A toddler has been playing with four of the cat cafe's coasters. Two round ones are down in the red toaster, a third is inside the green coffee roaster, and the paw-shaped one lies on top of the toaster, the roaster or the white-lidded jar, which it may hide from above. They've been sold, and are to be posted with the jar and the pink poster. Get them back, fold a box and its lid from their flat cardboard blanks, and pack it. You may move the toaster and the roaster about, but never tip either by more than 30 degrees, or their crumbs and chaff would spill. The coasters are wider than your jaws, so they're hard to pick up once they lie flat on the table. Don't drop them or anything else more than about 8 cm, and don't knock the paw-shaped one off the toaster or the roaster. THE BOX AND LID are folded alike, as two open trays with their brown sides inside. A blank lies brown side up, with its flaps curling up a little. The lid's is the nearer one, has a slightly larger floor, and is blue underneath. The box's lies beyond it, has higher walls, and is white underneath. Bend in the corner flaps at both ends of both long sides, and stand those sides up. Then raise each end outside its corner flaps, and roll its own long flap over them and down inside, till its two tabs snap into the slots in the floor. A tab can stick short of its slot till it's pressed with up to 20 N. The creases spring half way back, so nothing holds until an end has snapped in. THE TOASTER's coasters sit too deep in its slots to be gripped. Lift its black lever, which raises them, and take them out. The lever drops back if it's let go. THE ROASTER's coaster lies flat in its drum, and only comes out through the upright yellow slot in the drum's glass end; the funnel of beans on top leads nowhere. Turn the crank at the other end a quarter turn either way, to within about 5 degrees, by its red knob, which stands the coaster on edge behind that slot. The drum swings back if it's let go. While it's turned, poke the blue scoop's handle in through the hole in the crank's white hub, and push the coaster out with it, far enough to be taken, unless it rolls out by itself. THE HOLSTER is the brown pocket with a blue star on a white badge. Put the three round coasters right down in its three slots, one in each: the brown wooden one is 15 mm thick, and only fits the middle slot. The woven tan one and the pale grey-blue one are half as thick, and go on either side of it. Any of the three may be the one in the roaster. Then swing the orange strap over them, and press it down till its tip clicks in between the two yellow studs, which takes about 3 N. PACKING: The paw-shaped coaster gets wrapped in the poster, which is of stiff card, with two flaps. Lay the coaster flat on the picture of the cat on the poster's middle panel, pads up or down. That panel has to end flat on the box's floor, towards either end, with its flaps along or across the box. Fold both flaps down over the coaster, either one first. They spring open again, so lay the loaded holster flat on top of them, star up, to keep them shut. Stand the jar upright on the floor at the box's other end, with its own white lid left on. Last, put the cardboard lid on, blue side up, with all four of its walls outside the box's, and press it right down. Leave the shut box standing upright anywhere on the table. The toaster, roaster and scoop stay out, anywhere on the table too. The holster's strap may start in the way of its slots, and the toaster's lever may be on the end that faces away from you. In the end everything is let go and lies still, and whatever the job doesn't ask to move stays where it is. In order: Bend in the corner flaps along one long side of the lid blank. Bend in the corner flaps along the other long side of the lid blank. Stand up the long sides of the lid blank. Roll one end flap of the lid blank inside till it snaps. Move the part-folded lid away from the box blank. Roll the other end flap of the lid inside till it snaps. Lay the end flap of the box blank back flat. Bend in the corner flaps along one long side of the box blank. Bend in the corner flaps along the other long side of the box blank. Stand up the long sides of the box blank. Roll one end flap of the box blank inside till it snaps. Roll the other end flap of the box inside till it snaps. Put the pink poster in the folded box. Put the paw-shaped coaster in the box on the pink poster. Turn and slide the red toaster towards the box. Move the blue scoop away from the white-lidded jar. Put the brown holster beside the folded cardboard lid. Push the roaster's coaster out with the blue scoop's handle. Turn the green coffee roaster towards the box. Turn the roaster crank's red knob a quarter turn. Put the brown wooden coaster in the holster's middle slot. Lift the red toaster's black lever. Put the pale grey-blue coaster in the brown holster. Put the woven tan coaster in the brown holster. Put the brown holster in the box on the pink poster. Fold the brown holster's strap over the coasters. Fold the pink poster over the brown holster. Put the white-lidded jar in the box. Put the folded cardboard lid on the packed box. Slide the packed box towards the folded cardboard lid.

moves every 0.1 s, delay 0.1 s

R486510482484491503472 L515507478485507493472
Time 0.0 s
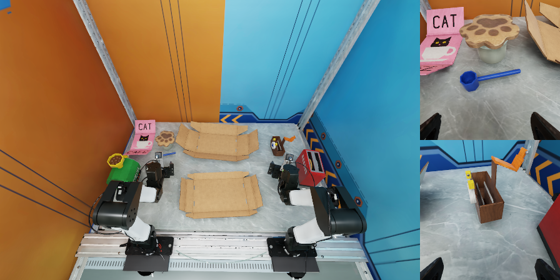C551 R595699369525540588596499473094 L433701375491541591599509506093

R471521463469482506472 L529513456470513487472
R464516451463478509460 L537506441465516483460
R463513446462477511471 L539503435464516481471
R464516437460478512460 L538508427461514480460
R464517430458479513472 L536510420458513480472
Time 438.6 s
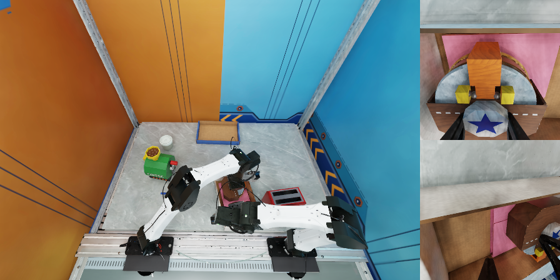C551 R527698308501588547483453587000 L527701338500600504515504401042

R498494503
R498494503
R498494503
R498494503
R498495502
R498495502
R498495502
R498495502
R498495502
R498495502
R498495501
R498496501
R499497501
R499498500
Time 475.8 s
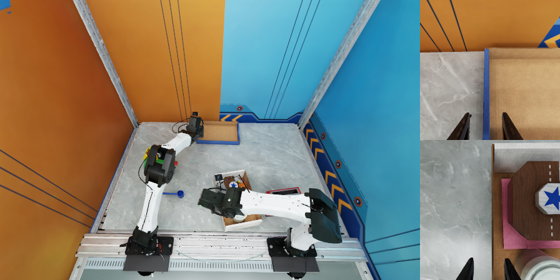C551 R509693318493589546599500515031 L480697434506560580600498494033

L500548506495500502500
L499543503494500502500
L499536502496500502500
L500529504497500501500
L500529504497500501500
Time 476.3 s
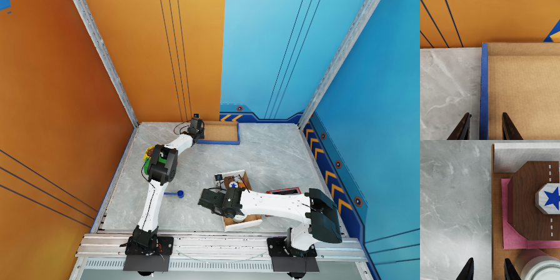C551 R509693318493589546599500515031 L481703436506561579600499493033

L500533504496500501500
L499536503496500501500
L498537502495500502500
L498534501496500502500
L497529500496500501500
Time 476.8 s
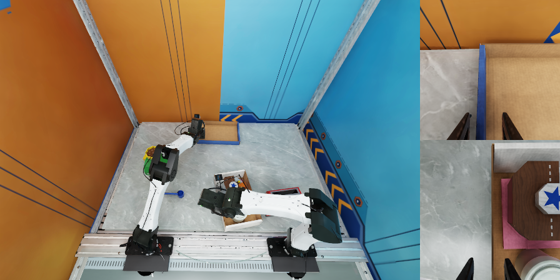C551 R509693318493589546599500515031 L482706438507560579600498493033

L497527499496500501500
L497526499496500501500
L496526499496500501500
L496526499496499501500
L496527499496499502500
L496527498496499502500
L496527498496499501500
L497527498496500501500
L496527498496500501500
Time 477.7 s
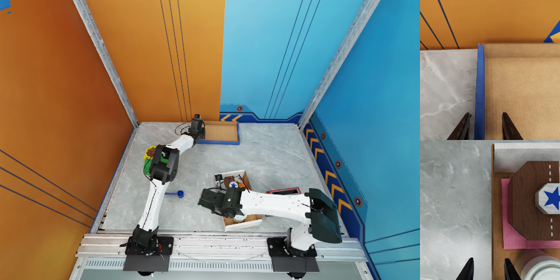C551 R509693318493589546599500515031 L482706438507560580600498492033

L496528498495500502500
L496528498495499502500
L500500500500500500500
hold
hold
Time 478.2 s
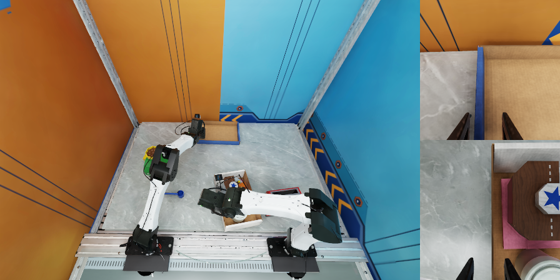C551 R509693318493589546599500515031 L482705439508559580600498492033

L500502500
hold
L500500500
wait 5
L499502499
L499503498
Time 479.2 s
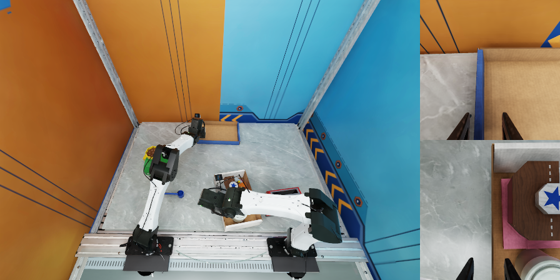C551 R509693318493589546599500515031 L482705439508559580600498492033

L499503498
L500503499
L500502499
L500502499
L500502499
L500502499
L499502499
L499502499
L500502499
L500502499
hold
L500502499
L500502499
L499505499
L498508499
L498508499
L499508499
L499508499
L499508499
L499508499
L499508499
L499508499
L499508498
L499508498
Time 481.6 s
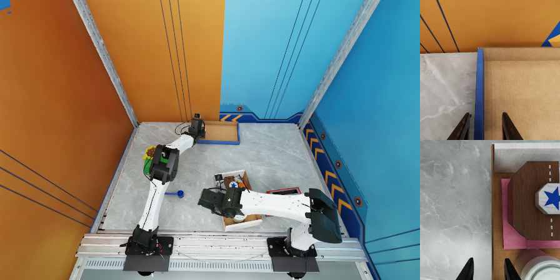C551 R509692318493589546599500515031 L482705439508559580600498492033

L499506499
L499503500
L499503500
L499503500
L499503500
L499504500
L499504500
L499504500
L499504500
L499504500
L499503500
L499503500
L499503500
L499503500
L499503500
L499503500
L499503500
L499503500
L499503500
L499503500
L499503500
L498496492
L497489485497499501500
L496481478496499501500
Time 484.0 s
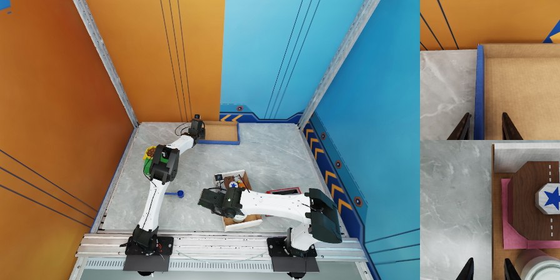C551 R509692318493589546599500515031 L482708437507561579600498492033

L497462477498499501500
L500456483
L502462490
L502474495
L501485494
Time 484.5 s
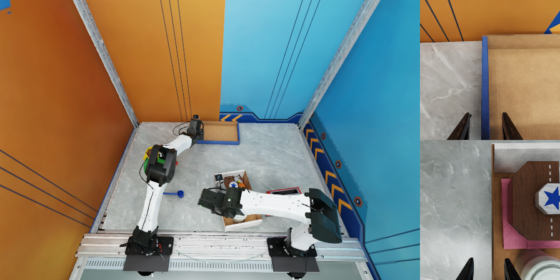C551 R509692318493589546599500515031 L480703432507563577600499492033

L501487494
L501486495
L501486495
L502486495
L502485495
L502485495
L501485495
L502485495
L502485495
L502484496
L501485496
L500495501
L500503505
L501504505
L502510509
L501512511
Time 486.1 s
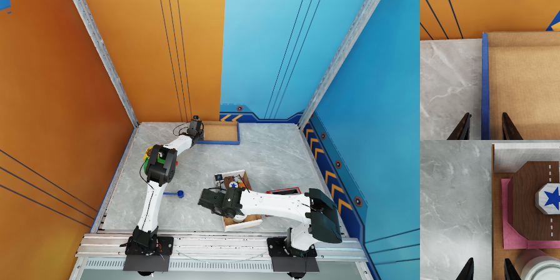C551 R509692318493589546599500515031 L480706432506564577600499492033

L502509513
L501502511
L501497511503499499500
L501498509
L502500510
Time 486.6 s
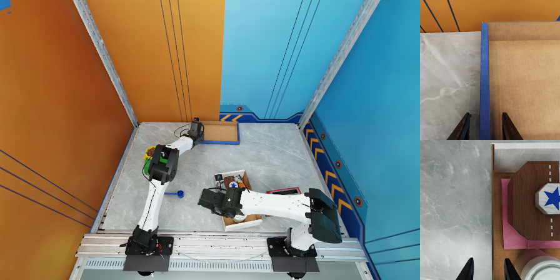C551 R509692318493589546599500515031 L480711434506565576600500493033

L501502509
L501504509
L500506507
L500505505
L500505503
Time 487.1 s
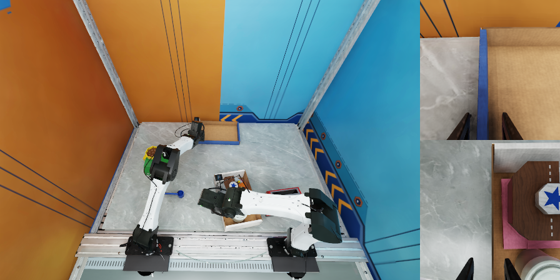C551 R509692318493589546599500515031 L481712437506563578600499493033

L500504501
L500504501
L500505501
L499505501
L500504501
L499504500
L500504500
L499505500
L499505500
L499504500
L499504500
L499504500499500500468
L499504500499500500468
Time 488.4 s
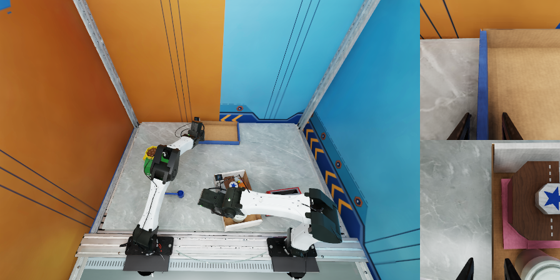C551 R509692318493589546599500515031 L481712437506562578600499493023

L499505500499500500488
L500505500499500501493
L499505500499500501493
L499505500499500501493
L499504500
L499505500
L499505500
L499505500
L499504500
L499504500
L499505500
L500505500
L500505500
L499504500
L499504500
L499504500
L500505500
R502510503 L497495498
R503520505 L494486497
R503529507 L491477496
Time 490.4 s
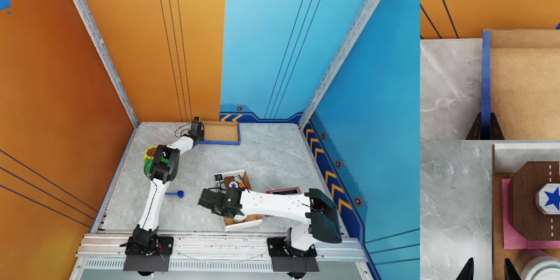C551 R509693318493588546599500515031 L481712438507562578600498493009

R502533507 L489468494
R498532508 L487459492
R496529508 L486451491
R497520506 L482445492
R497512503 L479442494
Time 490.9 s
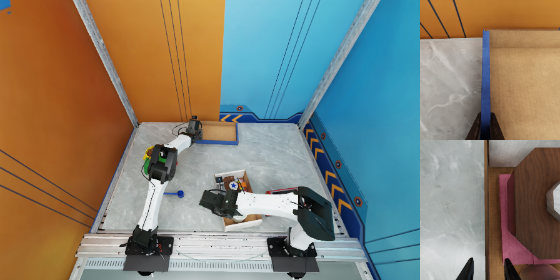C551 R510704321495589546599498514031 L477709436505565576600500493009

R498506501 L472442495504500499493
R499506500 L466443496505501498493
R501506499 L465447495505503498493
R502506499 L466447497505503498493
R503507499 L468448497506503499493
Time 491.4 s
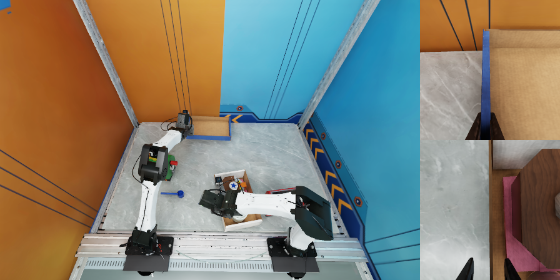C551 R509704322493588547599500514031 L463697437504565576600500494009

R503507499 L471447498506503499493
R503507499 L471447497506503499493
R503507499 L469446497506502499493
R503507498 L470445498506502499493
R503506498 L467446499506502499493
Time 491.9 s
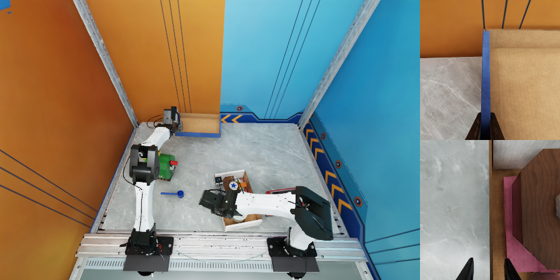C551 R509705322493588547599500514031 L447691437504565576600501495009

R501504499 L466447500506502499493
R500503499 L471450500506502499493
R501502499 L469456500506502499493
R501502499 L469461502506502499493
R501502499 L479466501506502499493
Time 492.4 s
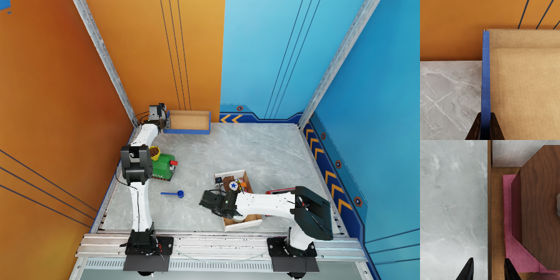C551 R509705321493588547599500515031 L431686438503565576600500496009

R501502499 L481470504507502499493
R501502499 L483478507507503499493
R501502499 L483482508507503499493
R501502499 L481485509506503500493
L485489508505502500493
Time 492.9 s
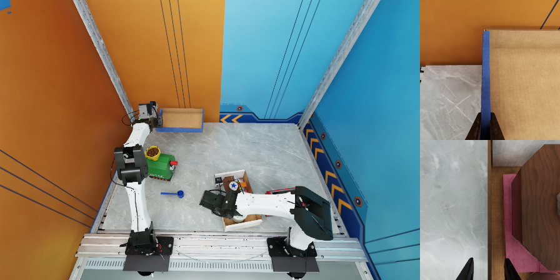C551 R509706321493588546599500515031 L420683439503563578600500497009

L491492506504502500493
L497493504503502499493
L499492503503502499493
L499493503
L497494502502500499493
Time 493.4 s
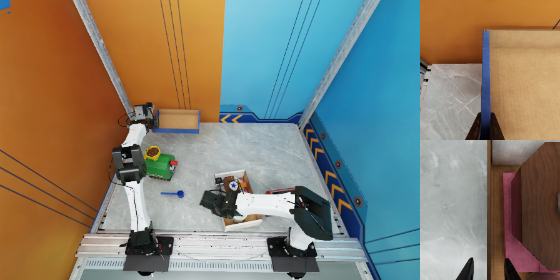C551 R509706321493589546599500515031 L415685439502564577600501497009

L497495501
L497497501501500499493
L498497501
L499496501
L501495501
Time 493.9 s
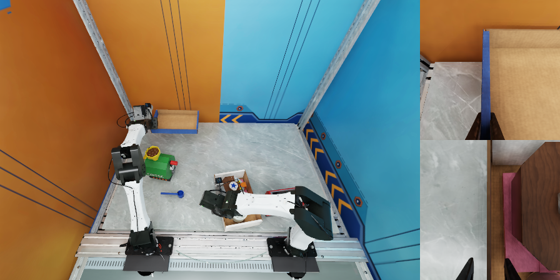C551 R509706321493589546599500515031 L413687439502564577600501498009

L502493501
L503493502
L503493502
L503493502
L503492502
L503492502
L503492502
L503492501
L503492502
L502492501
L502492501
R500500500500500500469 L502493501
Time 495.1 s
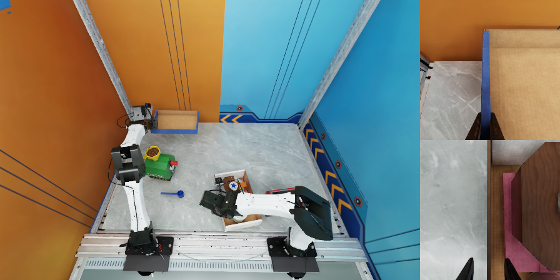C551 R509706321493589546599500515031 L413687439502564577600500497009

R500500500500500500469 L502493501
R500500501500500500487 L502493501
L502493501
L502493501
L501493501
L501493501
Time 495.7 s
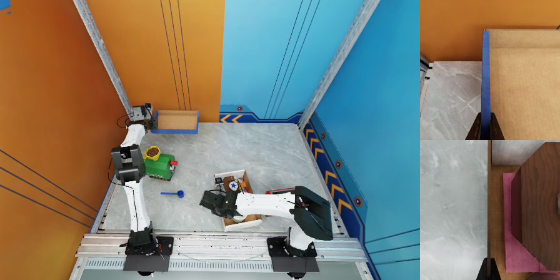C551 R509706321493589546599500515003 L413687439502564577600500497009

L501493501
L501493501
L501493501
L500493501
L501493501
L500493501
L500493501
L500493501
L500493501
L500493501
L500493501
L500493501
R500498500 L500494501
R500495500 L500494501
R499495503500498500498 L500494501
R497494505500496500498 L500494501
R494494510500494500498 L500494501
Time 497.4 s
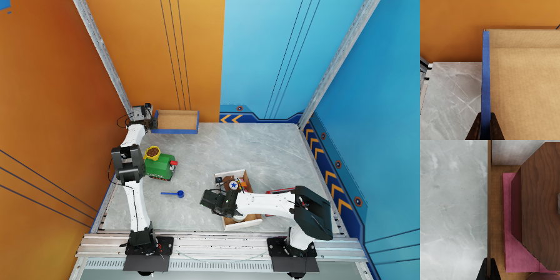C551 R509706322493589546599500515003 L414687439503564577600500497009

R491494513500491500498 L500494501
R486493519501487501498 L500494501
R481493523501484501498 L500494501
R469491533502476503498 L500494501
R457488541504469505498 L500494501
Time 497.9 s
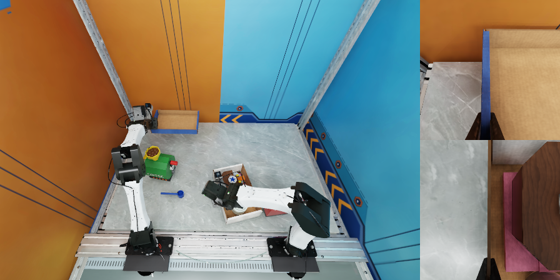C551 R509706330491589544597499524003 L414687439503564577600500497009

R458488543505467505498 L500495501
R461487541505467505498 L500496500
R467487537504468504498 L501497500
R471488536503470503498 L501498500
R473488535503470503498 L501498500
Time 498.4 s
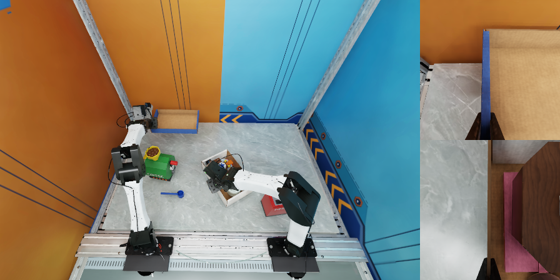C551 R503706347478590538586500551003 L414686440503563577600500497009

R474488533502471503498 L501498499
R475488532502471503498 L500498499
R475489532502471503498 L501498500
R477489532502472503498 L501498499
R478490531501472503498 L501498499
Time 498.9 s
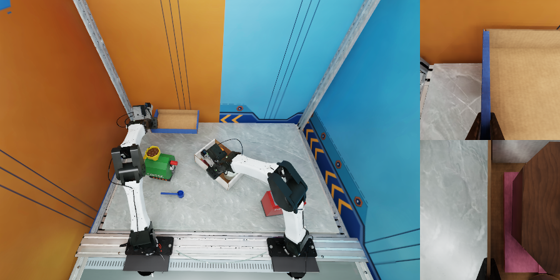C551 R500706364469590530570500572002 L414686440503563577600500497009

R479490531501473503498 L501498499
R480490531501474503498 L500498499
R481490527501476503498 L500498499
R481490524502479504498 L500498499
R481488516503484504498 L501498499
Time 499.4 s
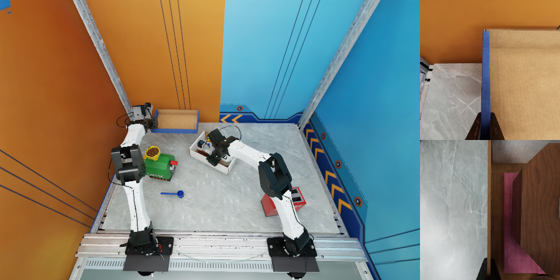C551 R497706381462590522551501586002 L414686440503563577600500497009

R481484510505489505498 L500498499
R482485502504492505498 L500498499
R482485499503494505498
R484492497502494504498
R487498495501495503498 L501498499
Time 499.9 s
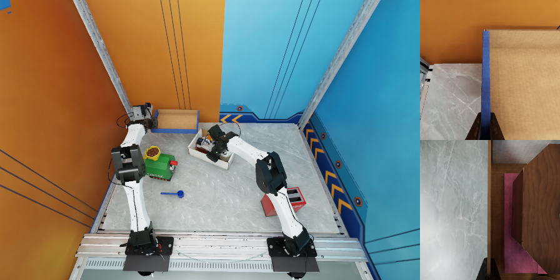C551 R497706385461590520544499590003 L414686440503563577600500497009

R487498494501496503498 L501498499
R487498494501496503498
R487498495501495503498
R487498495501496503498
R487498495501496503498
R487498495501496503498
R487498495501496503498
R487498495501496503498
R489498496501496503498
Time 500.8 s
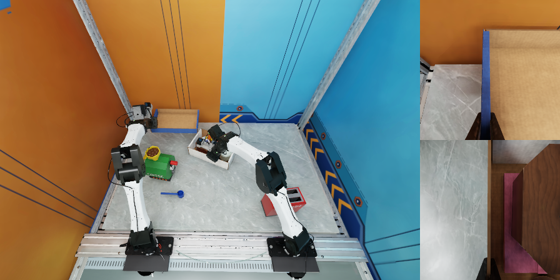C551 R497706385461590520544499590003 L414685440503563578600500497009

R490498497501496503498 L500503499
R490498497501496503498 L500504499
R490498497501496503498 L500504499
R490498497501496503498 L500504500
R490498497501496503498 L500504500
R490498497501497503498 L500503500
R491498497501497503498 L500503500
R492498498500498502498 L500503500
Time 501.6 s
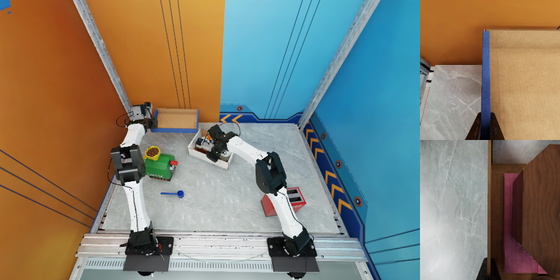C551 R497706385461590520543499590003 L414685440503563578600500497009

R492498498500498502498 L500503500
R492498498500498502498 L500503500
R492498498 L500503500
R492498498 L500503500
R492498498 L500503500
R493498499 L500503500
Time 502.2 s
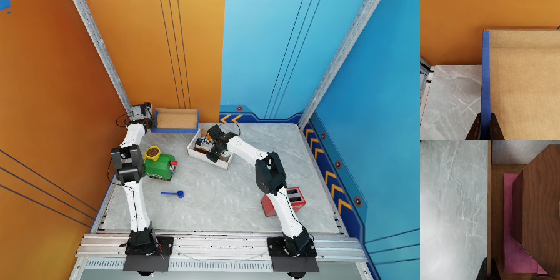C551 R496706385460590519542499591003 L414685440503563578600500497009

R493498499 L500503500
R494498500 L500503500
R495498500 L500503500
R495498501 L500503500
R496498501 L500503500
R496498500 L500503500
R496498500 L500503500
R496498500 L500503500
R496498501 L500503500
R496498501 L500502500
R496498501 L500503500
R496498500 L500503500
R496498501 L500503500
R497498500 L500503500
R497498501 L500503500
R497498500 L500503500
R498498500 L500502500
R498498501500501502528 L500501500
R498498500500501502528 L500499500
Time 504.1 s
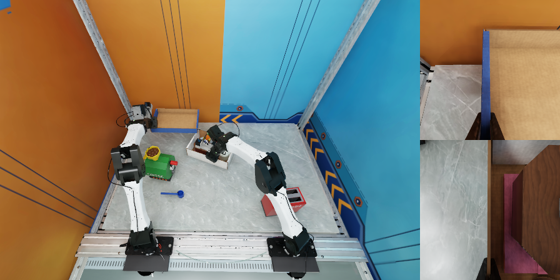C551 R495706384459589519540499592006 L414685440503563578600500497009

R505476498500501502520 L500497500
R518456496499502500500 L500494500
R524441504505499504505 L500492501
R524426512511496509505 L500491501
R534416528524492518516 L500491501
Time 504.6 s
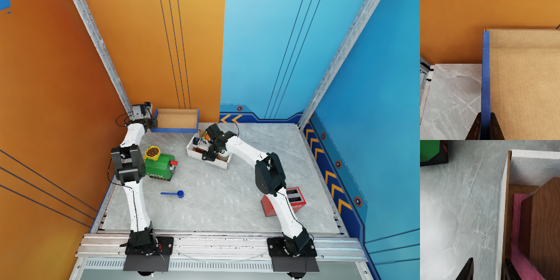C551 R490699383450585517532500595032 L414684439503564577600500497009

R543416540535488524514 L500492501
R554431541543485524521 L500492500
R556441541550484522514 L500492500
R560447532556483518519 L500491500
R562447525561482515512 L500490501
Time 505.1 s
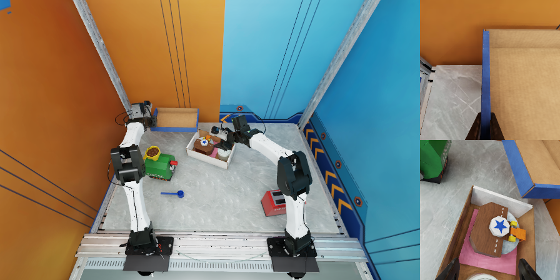C551 R507680396425556535519468593063 L414682439503564577600500497009

R566455517565483511509 L500490501
R571464513568485508500 L499490501
R572476501570487502500 L517489501502503500493
R571483493572489498500 L534485501504506501493
R568504492562494494500 L545488500504508501493
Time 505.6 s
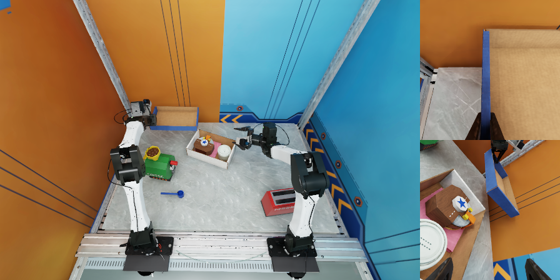C551 R534675400412516544509413549074 L414680440503563577600500496009

R566526495549499492500 L553488498503509501493
R546522498530502494500 L550485498504509501493
R526508500517504497500 L543482499504508501493
R512493501508504499500 L540482499504507500493
R506492503502505500500 L540483499504507500493
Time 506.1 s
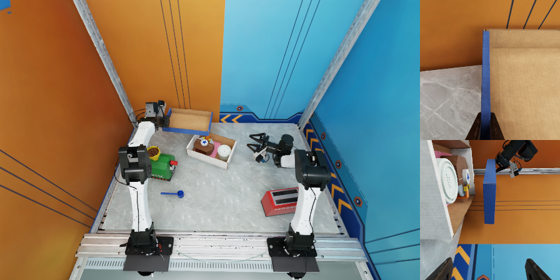C551 R552682398409500542500400500074 L435682438513565575599499484009

R508497505497506501500 L540484499504507500493
R509499506495507501500 L544484499504507500493
R509500507494507502500 L545485499504508500493
R509500507493508502500 L545486499503507500493
R509501507493508502500 L543487499503507500493
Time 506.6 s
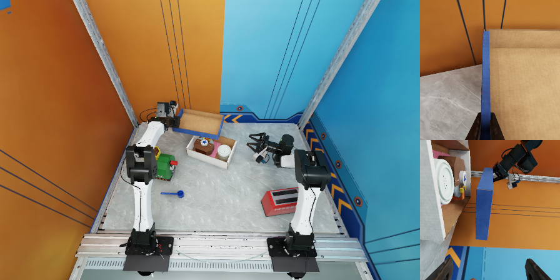C551 R551680397408498540499400493074 L452682437521565573596499473009

R509502507492508502500 L542489500502507500493
R509502507491508502500 L542493499501507500493
R509503507491508502500 L542498499500507500493
R509503507491508502500 L542507498499507500493
R509503507491508502500 L542514498497507501493
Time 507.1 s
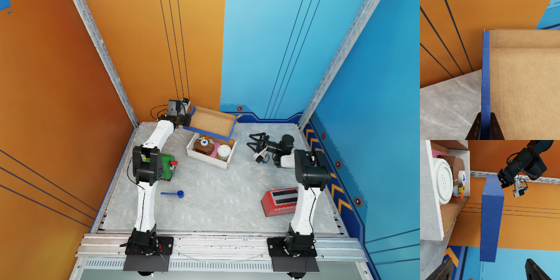C551 R551680397408498540499400492074 L470676436529561573593500463009

R510502507491508502500 L539515498497506501493
R509502507491508502500 L536511500498506501493
R509501508492507502500 L522507499498503501493
R509500508492507502500 L509505499
R509499508492507502500 L500506500
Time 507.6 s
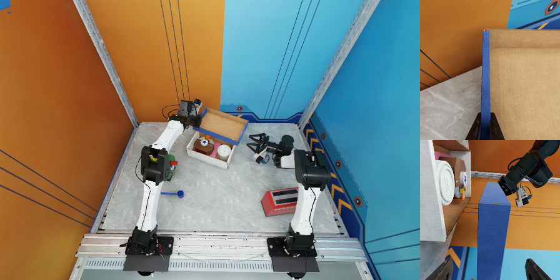C551 R551680396408498540499400493074 L485677434536562570589500454009

R509499508492507502500 L498507500
R509499508492507502500 L497507501
R509499508492507502500 L497506502
R509499508492507502500 L497506502
R508499507494506501500 L497506502
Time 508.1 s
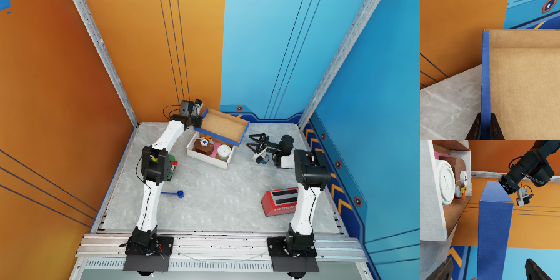C551 R551681397409499541499400495074 L485677434536563569589500454009

R506497505496505501500 L497506502
R504495503499503501500 L497506502
R504495502 L497506502
R503494501 L497506502
R503494501 L497506502
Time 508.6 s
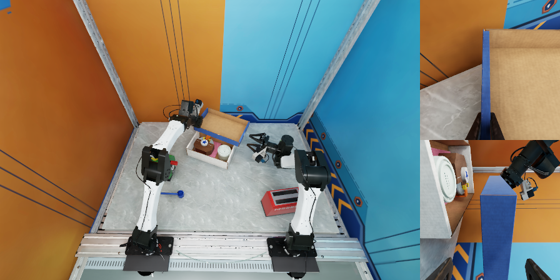C551 R552682398410500544500400501074 L485677434536563569589500454009

R503494500 L497506502
R503494500 L497506502
R503494500 L498505502
R503494501 L497505502
R503494501 L498505502
R503494500 L498503502
R503494500 L498502502
